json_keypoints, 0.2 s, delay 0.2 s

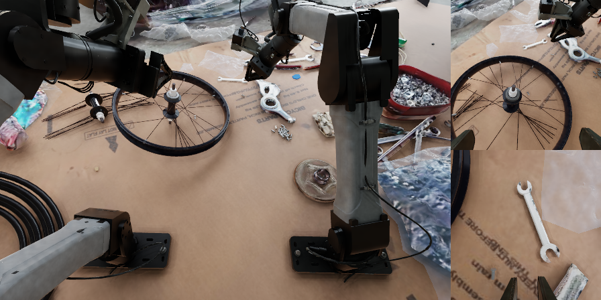R 508 -55 50, 19 48 -86, 91 -41 -3, 19. L 275 160 264, 69 -32 -65, -42 -91 -1, 91. Camera -83 5 549, 53 2 -85, 2 -100 -1
{"right": {"points": [485.4, -112.7, 153.1, 490.3, -46.7, 51.1, 526.0, -62.8, 49.9]}, "left": {"points": [191.5, 198.5, 341.7, 251.1, 109.9, 263.8, 298.2, 210.7, 264.6]}}

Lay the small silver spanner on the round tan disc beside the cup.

{"right": {"points": [506.6, -105.4, 141.9, 505.1, -36.1, 42.0, 543.7, -45.0, 43.1]}, "left": {"points": [191.5, 198.4, 341.9, 250.9, 109.2, 264.0, 298.4, 210.9, 264.7]}}
